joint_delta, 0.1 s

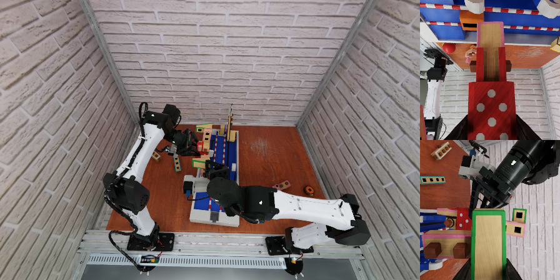R joints 78 83 82 -26 53 -57, 191 59 362, 87 41 -28, 33 -4 94, 31. L joints -15 100 109 -84 44 -111, 310 104 292, 0 -72 -69, 100 0 -1, 46. Camera -118 50 890, 63 1 -78, 2 -100 1

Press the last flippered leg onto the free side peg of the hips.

R482473496547496460469 L487488462467511477454
